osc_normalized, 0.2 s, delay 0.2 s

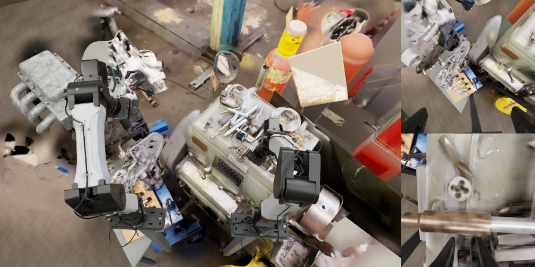R 283 -215 30, 21 20 -96, 81 -59 5, 26. L 277 273 313, 44 -2 -90, -2 -100 1, 95. Camera -177 -7 952, 52 2 -85, 6 -100 1

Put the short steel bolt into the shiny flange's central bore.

[0.002, 0.000, -0.004, -0.003, -0.006, 0.005, 0.45, 0.000, 0.000, 0.000, 0.000, 0.000, 0.000, -1.00]
